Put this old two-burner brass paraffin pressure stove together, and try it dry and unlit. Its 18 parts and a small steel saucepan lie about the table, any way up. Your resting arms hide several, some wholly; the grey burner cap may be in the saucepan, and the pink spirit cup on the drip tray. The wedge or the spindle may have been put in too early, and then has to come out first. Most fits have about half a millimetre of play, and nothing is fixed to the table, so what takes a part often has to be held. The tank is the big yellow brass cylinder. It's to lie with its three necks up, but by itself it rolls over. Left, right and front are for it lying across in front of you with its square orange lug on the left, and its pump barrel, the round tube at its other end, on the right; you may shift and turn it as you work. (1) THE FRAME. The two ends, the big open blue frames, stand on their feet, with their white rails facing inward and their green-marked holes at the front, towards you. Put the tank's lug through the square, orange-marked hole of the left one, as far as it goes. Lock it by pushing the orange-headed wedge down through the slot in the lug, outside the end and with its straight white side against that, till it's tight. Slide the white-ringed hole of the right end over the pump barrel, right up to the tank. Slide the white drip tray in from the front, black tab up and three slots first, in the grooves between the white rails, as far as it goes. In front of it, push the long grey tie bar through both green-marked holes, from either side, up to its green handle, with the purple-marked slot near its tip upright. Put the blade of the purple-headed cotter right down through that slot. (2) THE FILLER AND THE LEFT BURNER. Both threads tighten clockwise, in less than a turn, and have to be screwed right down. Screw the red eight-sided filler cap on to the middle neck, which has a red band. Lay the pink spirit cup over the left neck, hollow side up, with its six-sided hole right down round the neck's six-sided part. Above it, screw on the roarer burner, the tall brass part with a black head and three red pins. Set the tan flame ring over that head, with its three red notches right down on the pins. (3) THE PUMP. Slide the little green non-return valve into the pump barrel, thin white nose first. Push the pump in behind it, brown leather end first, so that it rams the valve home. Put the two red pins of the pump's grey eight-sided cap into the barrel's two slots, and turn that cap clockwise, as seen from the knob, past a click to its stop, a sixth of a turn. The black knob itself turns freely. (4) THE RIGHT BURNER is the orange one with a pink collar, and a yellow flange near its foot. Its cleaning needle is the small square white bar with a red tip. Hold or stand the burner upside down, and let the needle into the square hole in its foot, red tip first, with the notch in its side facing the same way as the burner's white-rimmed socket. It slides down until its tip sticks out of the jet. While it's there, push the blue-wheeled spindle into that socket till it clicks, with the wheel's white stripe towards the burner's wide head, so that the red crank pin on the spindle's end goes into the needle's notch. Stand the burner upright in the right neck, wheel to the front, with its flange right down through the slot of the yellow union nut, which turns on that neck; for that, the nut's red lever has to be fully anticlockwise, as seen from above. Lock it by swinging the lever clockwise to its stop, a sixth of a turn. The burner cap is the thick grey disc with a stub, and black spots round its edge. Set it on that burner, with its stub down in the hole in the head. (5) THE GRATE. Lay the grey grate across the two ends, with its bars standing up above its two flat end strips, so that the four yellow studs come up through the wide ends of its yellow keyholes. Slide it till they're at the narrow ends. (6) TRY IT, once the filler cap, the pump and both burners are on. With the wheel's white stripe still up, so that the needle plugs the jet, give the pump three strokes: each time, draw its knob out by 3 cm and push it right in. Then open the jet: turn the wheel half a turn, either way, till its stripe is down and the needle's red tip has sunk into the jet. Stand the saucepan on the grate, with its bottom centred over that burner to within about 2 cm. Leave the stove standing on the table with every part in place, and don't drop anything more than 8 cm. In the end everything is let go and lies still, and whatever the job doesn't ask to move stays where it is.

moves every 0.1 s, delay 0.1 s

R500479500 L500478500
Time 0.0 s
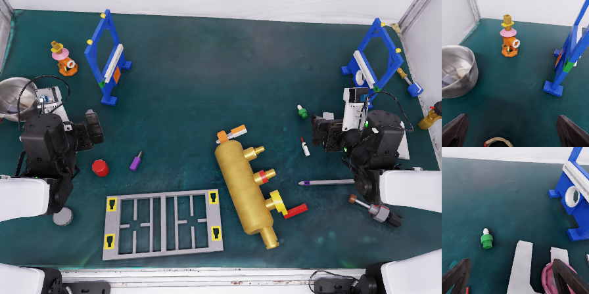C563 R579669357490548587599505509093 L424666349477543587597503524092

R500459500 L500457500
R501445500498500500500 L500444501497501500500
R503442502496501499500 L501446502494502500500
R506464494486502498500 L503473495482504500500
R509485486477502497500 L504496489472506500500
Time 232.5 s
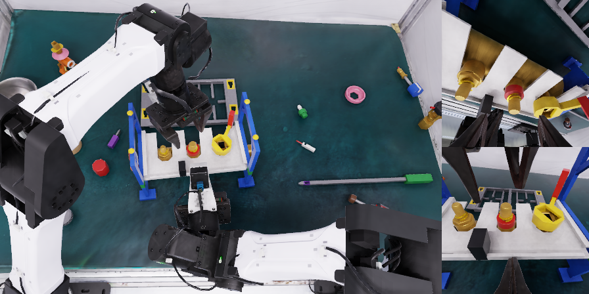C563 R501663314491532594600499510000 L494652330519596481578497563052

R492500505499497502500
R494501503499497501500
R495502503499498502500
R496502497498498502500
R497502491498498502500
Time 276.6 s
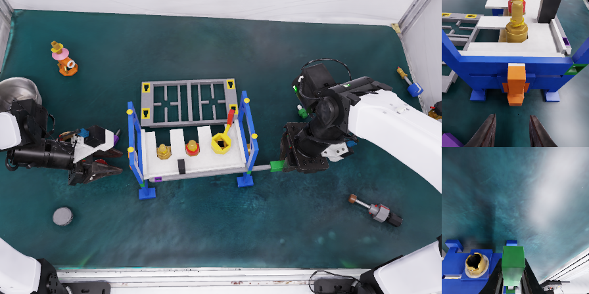C563 R546666321474596494515498401019 L456672324584553512514500401034

hold
hold
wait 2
L505501499
L511501498
L514503499
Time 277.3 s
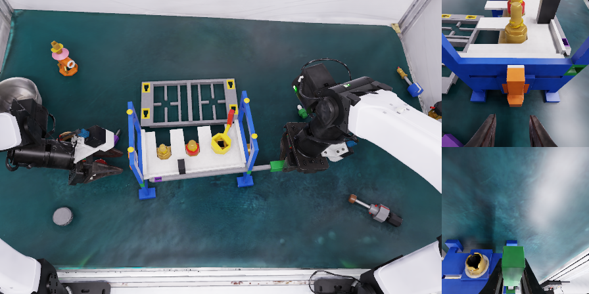C563 R546666321474596494515498401019 L457672324584553512514501401034

L512504503
L508506506500497500500
L506506507500497500500
L506505506
L506504507
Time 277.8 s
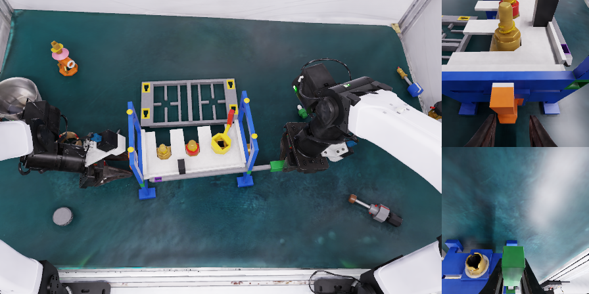C563 R546666321474596494515498401019 L462673323584553512513501401034

L505504506
L503503505
L502503504
L501503503
L501503502
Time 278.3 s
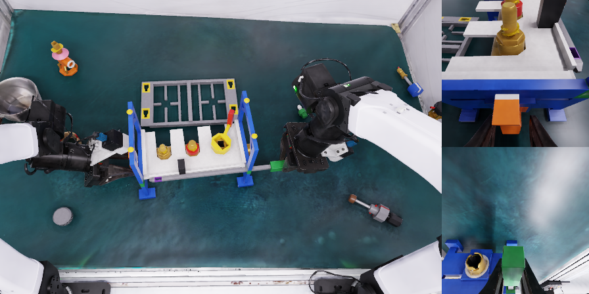C563 R546666321474596494515498401019 L464674324584553513514502401034

L500502502
L500502502
L500502501
L500502501498499500493
L500502501498499500493
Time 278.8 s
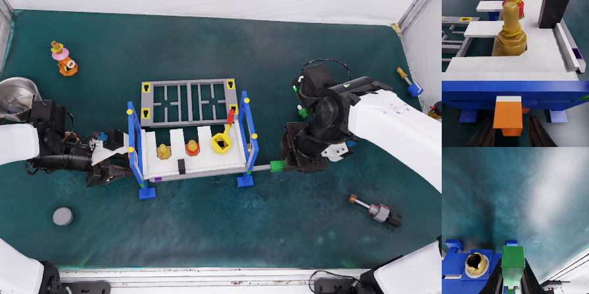C563 R546666321474596494515498401019 L464674324584553513514502401032

L500502501
L499502501
L499502500
hold
L500502500500500500490
L499501501500500500490
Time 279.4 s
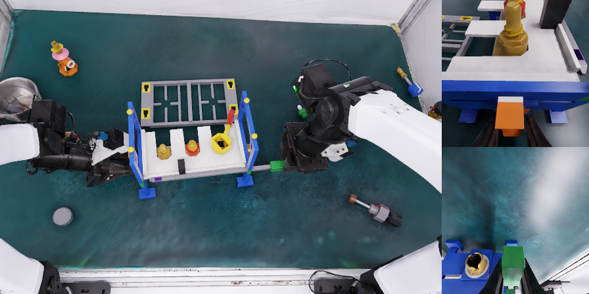C563 R546666321474596494515498401019 L464675325584553513515501401025

L499501501500500500494
hold
hold
hold
L500501500500500500479
hold
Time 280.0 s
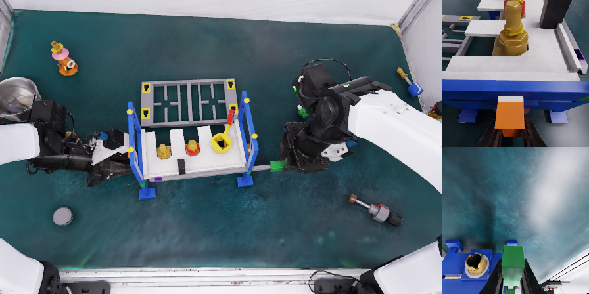C563 R546666321474596494515498401019 L464675325584553513515501401021

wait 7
R498501500
R497501500500499501490
R496501500
R495502500500499502490
R494502500
R492503500500498503490
R491503500500498503490
R490502500500498502490
R490502499
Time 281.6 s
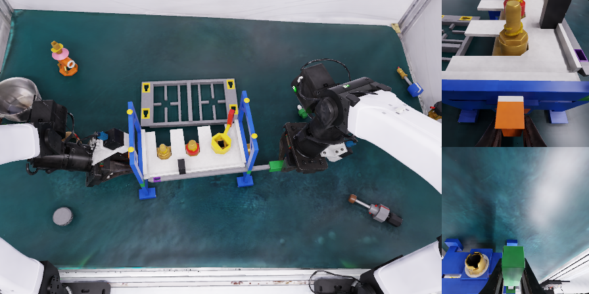C563 R545666321473596494516498401019 L464675325584553513515501401021

R490502499
R491503499
R491503499
R491503499
R490503499
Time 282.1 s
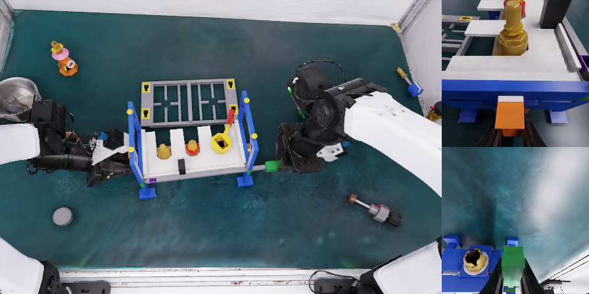C563 R543666321473596495516499401019 L464675325584553513515501401021

R492503499
R492503499
R493503499
R493503499
R493503499
R493503500
R493503500
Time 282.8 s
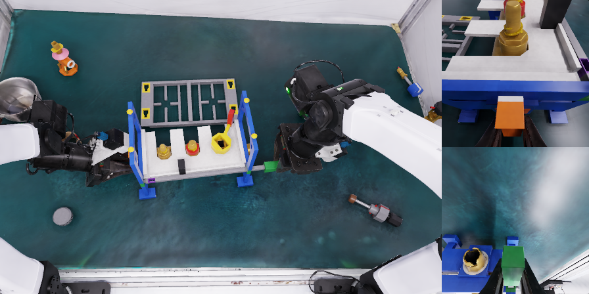C563 R542666320473596495516499401019 L464675325584553513515501401021

R494503500
R495503500
R495503500
R496503500
R496503500
R496503500
R496503500
R496503500
R496503499
R496503500
R496503500
R496503499
R493502499
R490501499499499503490 L500500500
R487501499499499503490
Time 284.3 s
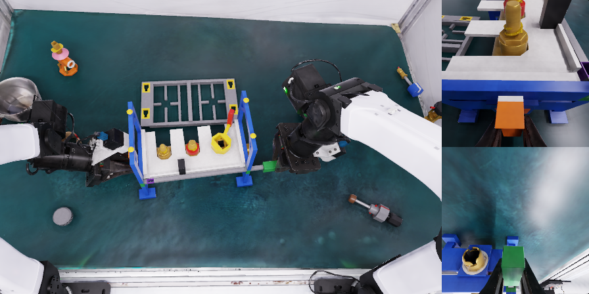C563 R542666320474596494516499401019 L464675325584553513515501401021

R485501499499499504490 L500499500
R483500498500499504490
R482500499500499505490 L500499500
R484499499500499504490 L501499501
R486498499500499504490 L501499501500500499490
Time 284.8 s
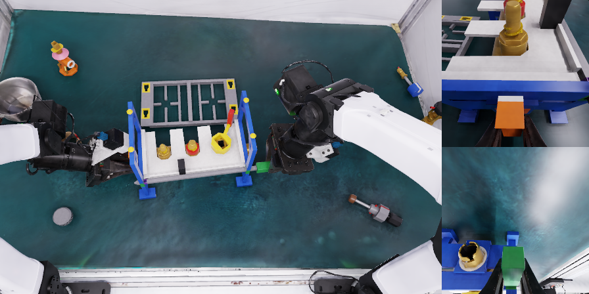C563 R538666320473596494516499401019 L464675325584553513515501401021

R488498500500498504490
R489498500500498504490 L501498500
R488497500500498504490 L501498500
R489497500500498504490 L501498500
R487497500501498504490 L501498501
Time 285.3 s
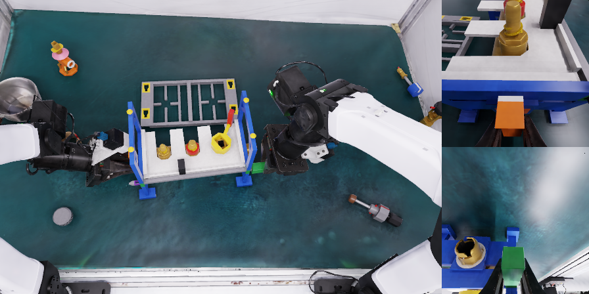C563 R535666319472596494516498401019 L464675325584553513515501401021

R487496500501498504490 L501498501
R488496501501498504490 L501498501
R489496501501498504490 L501498501
R489496501501498505490 L501498501
R489496501501498505490 L501498501
R489497501501498505490 L501498501
R489496501501498505490 L501498501
R489496501501498505490 L501498501
R489496501501498505490 L501498501
R489496501501498505490 L501498501
R489496501501498505490 L501498501
R489496501501498505490 L501498501
R489496501501498505490 L501498501
R489496501501498505490 L501498501
R489496501501498505490 L501498501
R492497501501498503490 L500499501
R494498501501499502490 L500500501
R497499500500499501490 L500500501500500500525
R500500500500500500490 L500500501500500500525
